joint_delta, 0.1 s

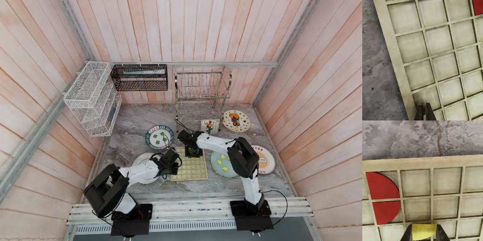R joints 46 119 87 -54 9 47, 297 -31 22, 14 -6 -99, -3 -100 6, 24. L joints -44 83 36 -18 -2 -32, 219 97 17, 31 -27 -91, -24 -95 20, 2. Camera -107 68 892, 62 -3 -78, -3 -100 1

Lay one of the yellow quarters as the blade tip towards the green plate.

R515502506491500514489 L501512486468501500499
